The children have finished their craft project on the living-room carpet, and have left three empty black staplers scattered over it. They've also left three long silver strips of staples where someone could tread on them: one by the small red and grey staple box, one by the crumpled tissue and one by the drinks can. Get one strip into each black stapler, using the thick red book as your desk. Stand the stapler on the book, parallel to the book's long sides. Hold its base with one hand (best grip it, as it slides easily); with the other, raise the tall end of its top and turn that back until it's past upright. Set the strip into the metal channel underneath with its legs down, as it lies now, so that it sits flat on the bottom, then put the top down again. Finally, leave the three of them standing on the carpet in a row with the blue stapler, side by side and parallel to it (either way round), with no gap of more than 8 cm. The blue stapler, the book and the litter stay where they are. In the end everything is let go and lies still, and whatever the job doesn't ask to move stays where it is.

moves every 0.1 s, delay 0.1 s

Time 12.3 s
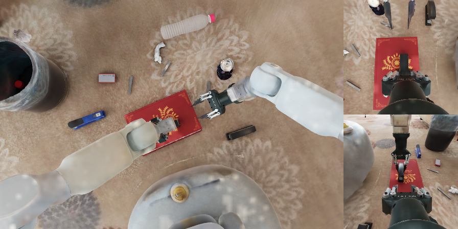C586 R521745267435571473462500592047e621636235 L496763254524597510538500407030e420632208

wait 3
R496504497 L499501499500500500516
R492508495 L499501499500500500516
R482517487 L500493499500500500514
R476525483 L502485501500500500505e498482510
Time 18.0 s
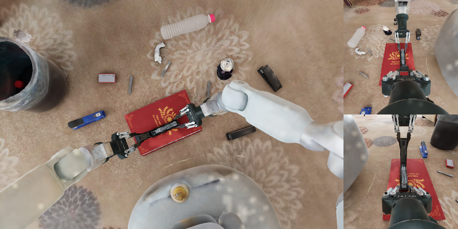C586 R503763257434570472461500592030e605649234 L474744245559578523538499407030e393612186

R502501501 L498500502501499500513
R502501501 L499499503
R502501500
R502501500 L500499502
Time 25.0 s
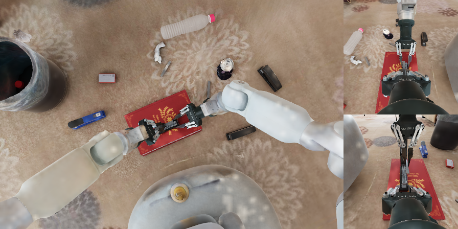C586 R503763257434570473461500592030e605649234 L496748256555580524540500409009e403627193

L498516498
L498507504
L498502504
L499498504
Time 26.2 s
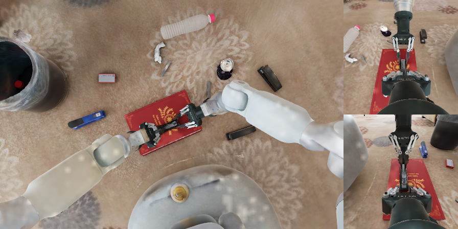C586 R503763257434570473461500592030e605649234 L496753254555580524540500408009e405630193

hold
L500501501
L500502501
L500503501500501500491
L501504501
L500504500
L500504498
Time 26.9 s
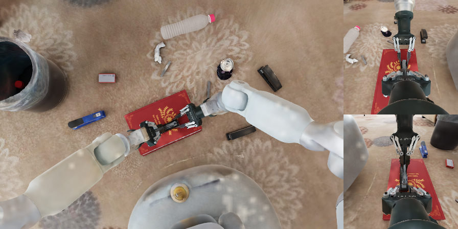C586 R503763257434570473461500592030e605649234 L497754255555580524540500408009e406630194

L500504498
L500504498
L500503498
L500503498
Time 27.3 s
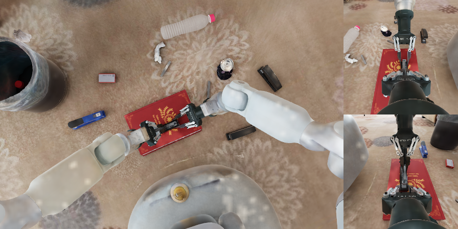C586 R503763257434570473461500592030e605649234 L497755255555580524540500408009e406630194

L500503498
L500503497
L499503497
L499502497
L499502497
L500502497
L500502497
L499502497
L500500497
L500498497
L500497497
L500496500
L500496501
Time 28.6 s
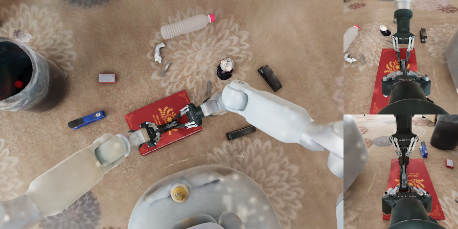C586 R503763257434570473461500592030e605649234 L497755254555580523539500408009e406630194

L500497501
L500498501
L500498501
L500498501
L501498501
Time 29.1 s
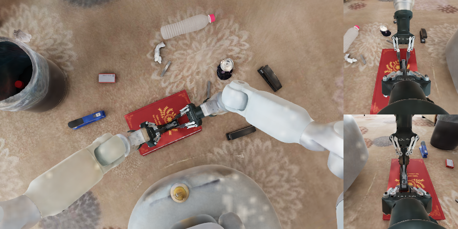C586 R503763257434570473461500592030e605649234 L497754254555580523539500408009e406630194

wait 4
L500501500
L500502500
L500503500
L500504499
L500504499
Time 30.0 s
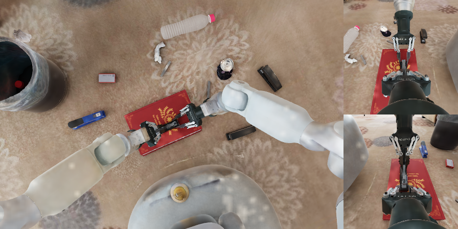C586 R503763257434570473461500592030e605649234 L497754255555580524539500408009e406630194

L500504499
L500503500
L499502500
hold
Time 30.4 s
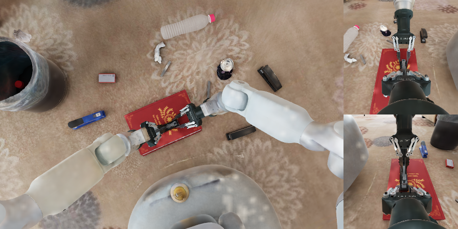C586 R503763257434570473461500592030e605649234 L497755255555580523540500408009e406631194

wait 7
L500501499500500501514
L500501499500500501508
L500501499500500500506
L500501497
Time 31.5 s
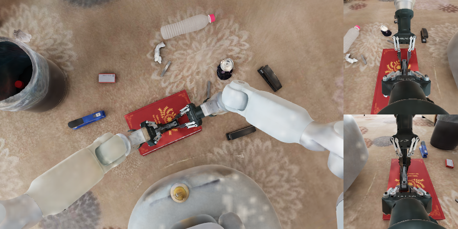C586 R503763257434570473461500592030e605649234 L497755255555580524540501408014e406631194

L501501497
L501500497
L501494497499500501500
L501487497
L501471498498500504500
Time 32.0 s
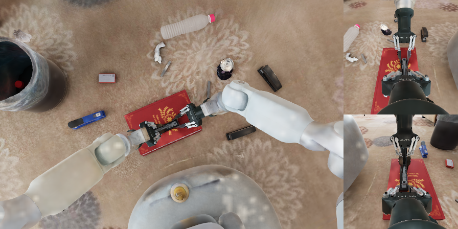C586 R503763257434570473461500592030e605649234 L496754254554581523540500408015e405629194

L495460502497500509500
L492444503496500512500
L489436500495500514500
L474447494498501508500
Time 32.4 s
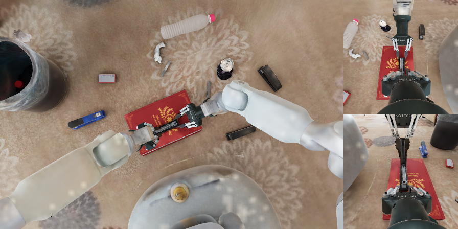C586 R503763257434570473461500592030e605649234 L491740251539591515541498409015e400619194

L461463487
L446488480501499499495
L452497482503499497495
L464513488502499498500
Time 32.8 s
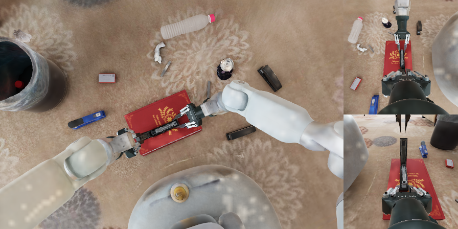C586 R503763257434570473461500592030e605649234 L475728244537592515539499408013e391607185

L477522494
L487520499
L491514502
L496505506
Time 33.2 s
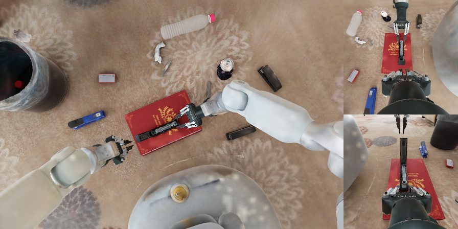C586 R503763257434570473461500592030e605649234 L466736239538591515540498408011e389607179

L498500506
L499498506
L499498506
L499498505
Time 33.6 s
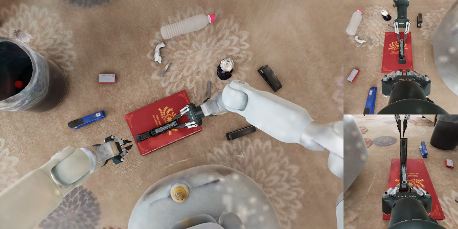C586 R503763257434570473461500592030e605649234 L466737240538591515540499408011e389608179

L500498504
L500499503
hold
hold
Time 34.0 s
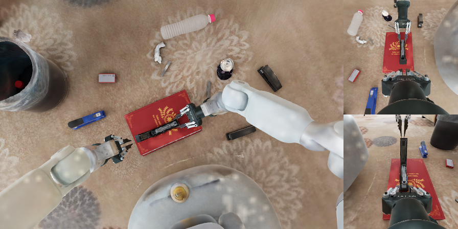C586 R503763257434570473461500592030e605649234 L465737241538591516540499408011e389608180

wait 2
L508502503
L515504507
L530500512
L539495516499500502500
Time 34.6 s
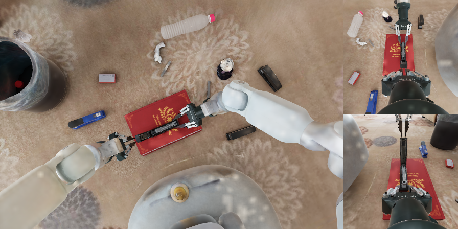C586 R503763257434570473461500592030e605649234 L470737243538591516540500409011e392610183

L549494520498501504500
L553497520497501505500
L550509520498501505500
L546521519498500505500
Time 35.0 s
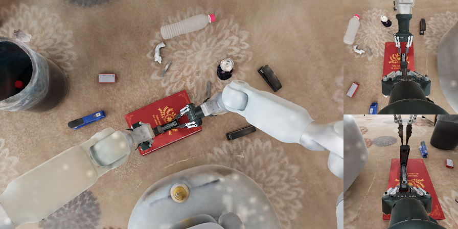C586 R503763257434570473461500592030e605649234 L489736252532594514540500408011e402616198

L535530514497500505500e544515541
L526532512497500505500e542509536
L509527509499500505500
L504520503499500503500
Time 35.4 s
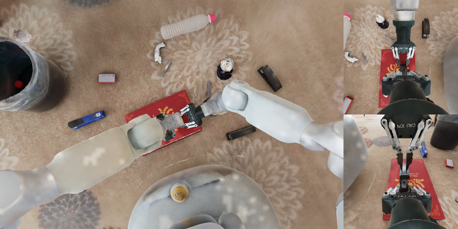C586 R503763257434570473461500592030e605649234 L504746257526596511540500408011e418622213

L500514499e513495513
L501509499e512490514
L497505501
L496505499
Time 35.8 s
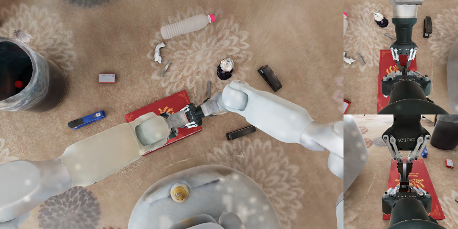C586 R503763257434570473461500592030e605649234 L506750258525596510540499408011e424621217

L495504498
L495504498
L495504498
L495504498
L495504498
L495504498
L491500496500499501522
L488495495500499501522
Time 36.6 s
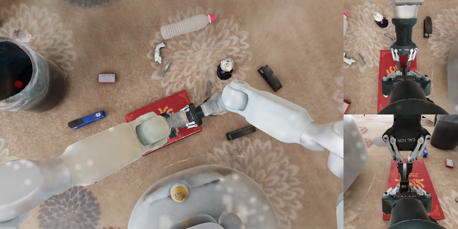C586 R503763257434570473462500592030e605649234 L505750258525596510540500408014e423620218

L482497490499500501528e492483502
L482499489499501500517e493480504
R501501500500500499517 L477508488499501501510
R501501500500500499517 L477515487
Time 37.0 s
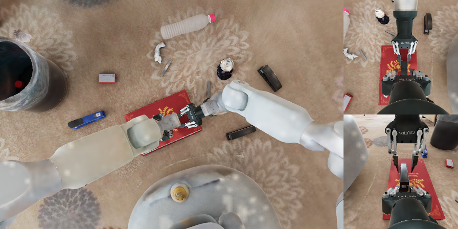C586 R503763257434570473462500592030e605649234 L498750256524596510540500408043e421616218

R503496501500500500515 L488525491
R501488500500499501505 L498533496e515515505
R506477502 L504528499e517513507
R508468504 L500520500
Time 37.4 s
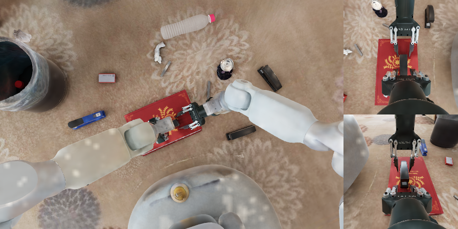C586 R507761258436572473462500592046e608647234 L496759254525596510540499408044e422619217

R509468506 L498511500500499501460
R506471503 L499505498500500500460
R502478501 L499502498500500500467
R500483500 L499502497500500500470
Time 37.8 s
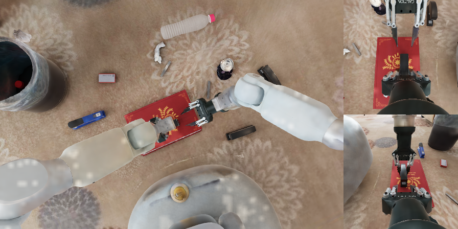C586 R512751261436572473462500592046e615642235 L496763255524596510540500408030e425622218

R497490498 L498501497499500500470
R496494498 L498501497499500500470e502498503
R495496498 L499501498
R495496498 L499501499
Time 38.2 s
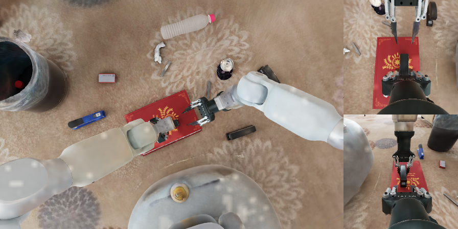C586 R513749261436572473462500592046e617640235 L496763254525596510540499408030e425621218

R495496498 L499501499
R495496498 L499501499
R496497498 L499501499
R498498499 L499501499
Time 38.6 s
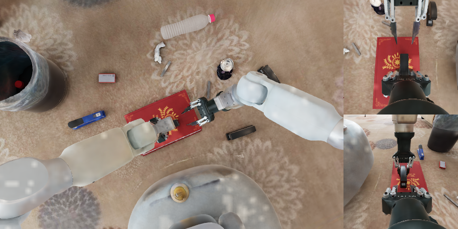C586 R512748261435571473461500592046e617640235 L496763254524596510540499408030e425621218

L499501499
L499501499
L499501499
R500491500 L499494499
R502483501 L498486498
R506476503 L488477498
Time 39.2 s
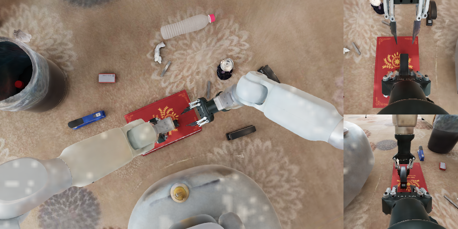C586 R512746261435571472461500592046e618639235 L495762254524597510540499408030e424620218

R508473504 L479472498500501500490
R516489507500501500500 L458482496500503500490
R525506511501502500500 L444493492500504499490
R547516516501512495500 L430500490500502501490
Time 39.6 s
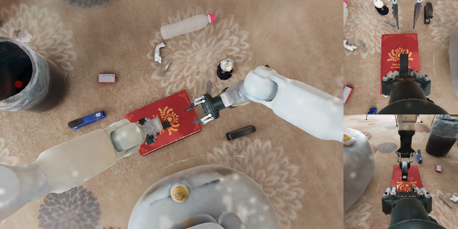C586 R516739263434570473462499592046e624634234 L483754253524597509537500407030e415611215

R563516523502521491500 L430498491500502500490
R571513522502525489500 L430497492500503500490
R569511520501526489500e533480470 L427499494500503501490
R570510519500526489500e527482472 L429499494500503500490e477493471
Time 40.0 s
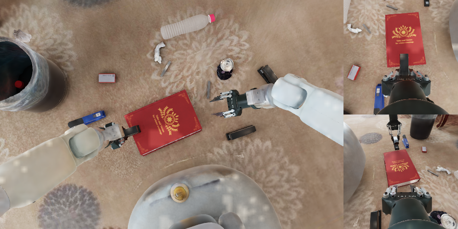C586 R541744273439579495491500600046e635627226 L454754248525597508532499405030e404604206

R570510520499527489500 L427498494500502500490e477497469
R572511522498526489500 L435503496501501500490
R572511521497526489500 L445509497501502501490
R574512523497527489505 L464524496
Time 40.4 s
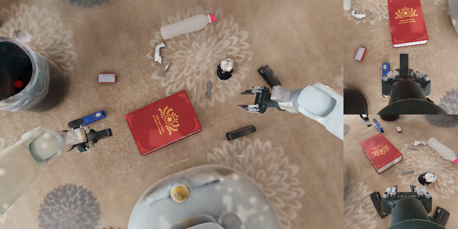C586 R569748281453587514531501595046e643620218 L427755246525596507528500404030e397604197

R575511523496526489505 L478535498
R572511522495525490500 L494538500e512536503
R568510523495524491500e500506494 L497535503e513536501
R557508518495520493500e498509496 L499525504
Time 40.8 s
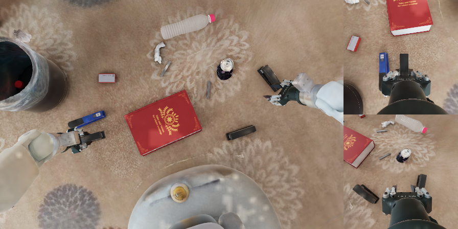C586 R598753290473594522563501577050e645617216 L420768244524597506527500404030e400614197

R546507514496517495500 L499516503
R533505510497511496500 L499508504
R522503508498507498500 L501505503
R511501504499504499500 L501501503
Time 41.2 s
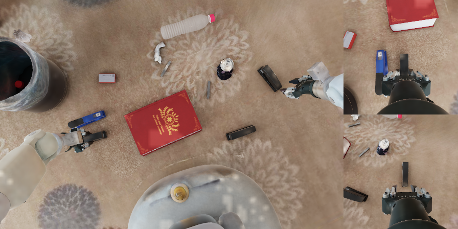C586 R613755295483596521578500563051e644620215 L419775244524597507527500404030e403621198

R506501501 L502499503
R502501500 L502498503
L502498503
R502500500 L502498503
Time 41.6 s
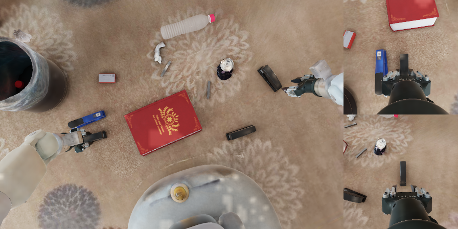C586 R615755296484597520579500561051e644620216 L419776244524597507527500404030e404621198

R502500500 L502498503
L502499503
L501499502
hold
hold
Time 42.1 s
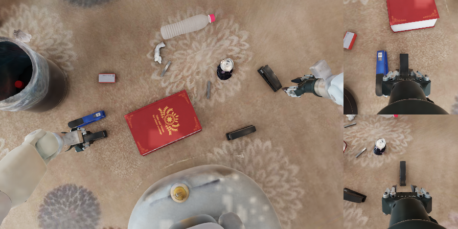C586 R615755296484597520579500561051e644620216 L420775245525597507527500404030e404621198

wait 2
L501500500500497500490
L502500501500493500490
L503500500500492500490
L505501499500493499490
